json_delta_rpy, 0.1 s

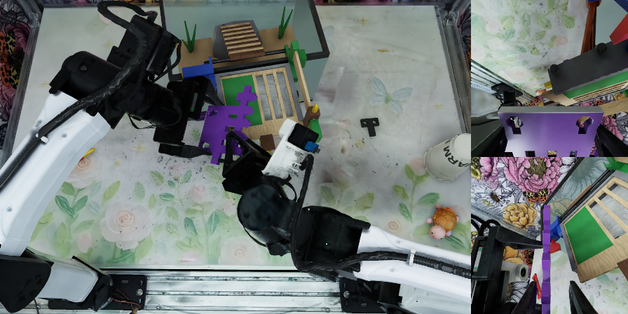R 237 7 266, 90 36 -25, 3 -63 -77, 33. L 272 58 248, 4 -62 -78, 95 -23 23, 86. Camera -1 3 844, 34 2 -94, 1 -100 -2

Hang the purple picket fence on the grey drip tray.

{"right": {"grip": 0.36}, "left": {"grip": 0.48}}
